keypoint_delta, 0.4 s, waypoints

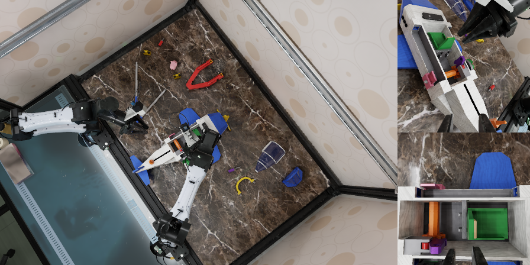R -34 1195 143, -30 87 40, 85 5 52, 16. L -221 1142 189, 83 45 -34, -2 -57 -82, 24. Camera 1346, 0 99 15, 100 0 0

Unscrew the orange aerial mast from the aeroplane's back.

R503483495509498509501496505 L500500500500503504500497496
